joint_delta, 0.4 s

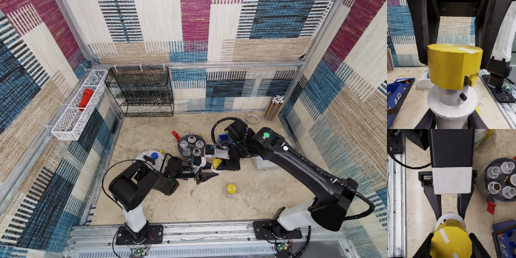R joints 42 83 88 -69 -18 -41, 214 -47 244, 8 51 -86, 100 -7 6, 42. L joints -39 102 29 78 51 -3, 217 -38 174, -1 -100 6, -100 1 -1, 36. Camera -113 60 882, 63 -1 -78, -3 -100 -1

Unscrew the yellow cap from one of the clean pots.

R499473503491499499485 L501500501495496500486
